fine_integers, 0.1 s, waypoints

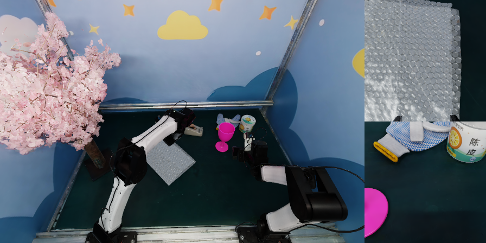R 385 -315 70, 85 -1 -53, 0 -100 1, 97. L 422 79 117, 36 29 -89, 70 -71 6, 39. Camera -125 17 812, 70 -1 -72, -3 -100 -1
38526,-31459,6952,27420,37,15119,9750,42170,7877,11740,-27058,-11353,-6850,3942

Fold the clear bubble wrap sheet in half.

38531,-31461,6960,27418,37,15123,9749,40485,8716,15504,-27112,-11444,-6997,4078
